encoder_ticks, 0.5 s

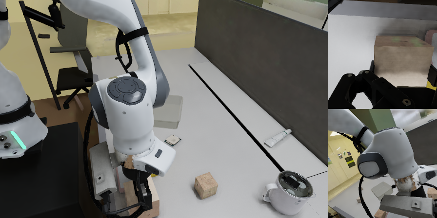R joints -7 27 -30 -142 45 160 -79, 328 -314 69, -1 0 -100, -1 100 0, 81. Camera 283 -641 607, 25 76 -60, 95 -31 1
1969,2352,1712,438,2564,3871,1149,81

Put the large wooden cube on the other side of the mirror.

1971,2347,1712,431,2563,3874,1151,41
